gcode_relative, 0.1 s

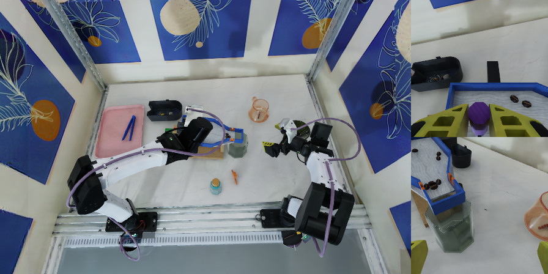R 287 -260 161, 61 72 -33, 76 -65 1, 93. L 324 44 231, 89 -1 -45, -10 -98 -17, 14. Camera -177 -33 935, 52 4 -86, -1 -100 -5

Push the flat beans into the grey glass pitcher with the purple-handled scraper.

T1 G91 G1 X0.0 Y0.0 Z0.0 A0.0 B0.0 C0.0 S93.0
T2 G91 G1 X2.4 Y0.8 Z-3.6 A0.0 B0.0 C0.0 S0.0
